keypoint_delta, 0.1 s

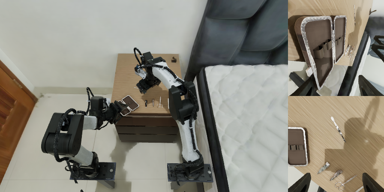R 13 805 595, -17 97 17, 74 1 67, 84. L -119 846 467, 67 54 51, 41 -84 36, 71. Camera 1374, 0 83 56, 100 0 0

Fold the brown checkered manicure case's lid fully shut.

R500500500497499497503500503 L505476504499500504495507500
